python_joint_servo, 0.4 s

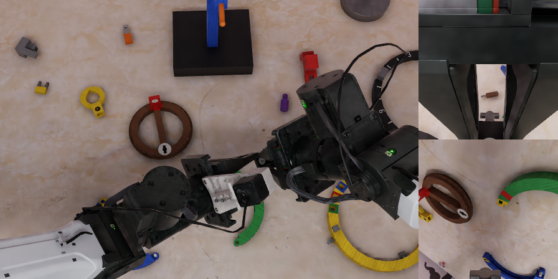R joints 34 76 55 -37 -15 98, 249 -87 159, 29 50 -82, -79 -36 -50, 19. L joints -58 90 34 40 -2 30, 238 -64 160, 54 -79 -27, -79 -37 -49, 19. Camera -6 -1 845, 39 0 -92, 0 -100 0
right.servo_j([0.597, 1.330, 0.962, -0.649, -0.261, 1.702])
right.gripper.move(0.019)
left.servo_j([-1.020, 1.573, 0.598, 0.701, -0.038, 0.520])
left.gripper.move(0.019)

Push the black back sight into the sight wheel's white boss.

right.servo_j([0.593, 1.326, 0.959, -0.654, -0.268, 1.691])
right.gripper.move(0.034)
left.gripper.move(0.008)
